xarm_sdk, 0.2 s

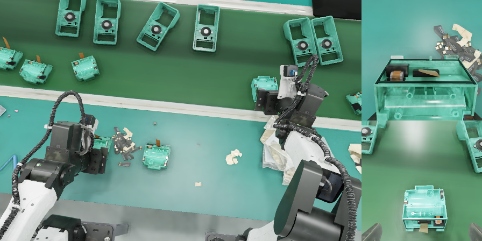R 460 -302 90, 80 11 -59, 12 -99 -2, 93. L 223 210 73, 39 -5 -92, -9 -100 2, 72. Camera 66 -42 865, 33 2 -94, 9 -100 1
right.set_servo_cartesian([460.1, -301.7, 89.6, -178.4, -53.7, 5.7])
right.set_gripper_position(844)
left.set_servo_cartesian([223.5, 209.7, 72.6, 178.7, -23.4, -4.5])
left.set_gripper_position(651)

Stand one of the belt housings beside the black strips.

right.set_servo_cartesian([460.1, -301.7, 89.6, -178.3, -53.6, 5.6])
right.set_gripper_position(850)
left.set_servo_cartesian([193.0, 214.8, 58.5, 179.7, -22.2, -3.0])
left.set_gripper_position(594)
